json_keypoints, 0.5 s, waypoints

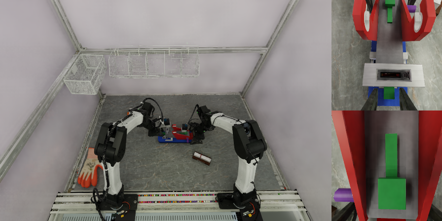R 353 -102 27, -2 49 -87, 100 0 -2, 89. L 359 81 72, -1 -61 -79, -100 0 2, 30. Camera -118 54 881, 63 0 -78, -1 -100 -1
{"right": {"points": [355.2, -160.8, 131.7, 298.5, -102.2, 28.2, 407.4, -102.6, 25.6]}, "left": {"points": [360.3, 154.7, 166.6, 333.3, 81.0, 72.4, 383.8, 81.1, 71.5]}}

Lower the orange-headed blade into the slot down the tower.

{"right": {"points": [359.2, -199.2, 182.6, 308.3, -134.4, 79.5, 416.9, -150.5, 74.3]}, "left": {"points": [358.0, 166.6, 204.8, 330.5, 93.2, 110.2, 382.8, 93.0, 109.6]}}
